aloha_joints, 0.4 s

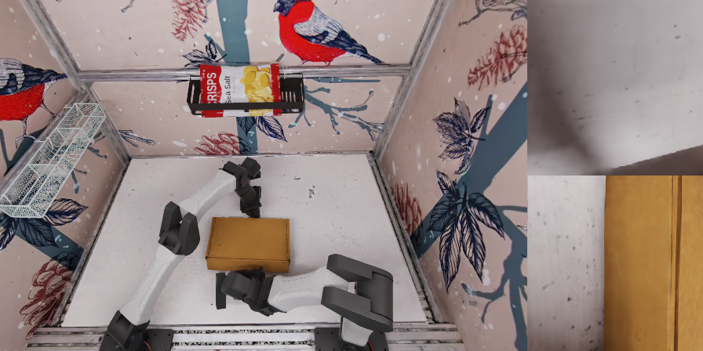R joints 73 95 40 0 31 -33, 199 -33 20, 64 31 -71, 75 -2 66, 0. L joints -33 154 145 -69 18 -33, 394 -43 22, 0 -37 -93, -3 -93 37, 0. Camera -127 -76 887, 65 1 -76, 0 -100 -2
[-0.580, 2.681, 2.526, -1.206, 0.312, -0.583, 0.00, 1.269, 1.658, 0.691, -0.003, 0.538, -0.576, 0.00]

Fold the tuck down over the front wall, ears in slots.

[-0.581, 2.667, 2.502, -1.190, 0.308, -0.588, 0.00, 1.251, 1.662, 0.700, 0.012, 0.532, -0.588, 0.00]
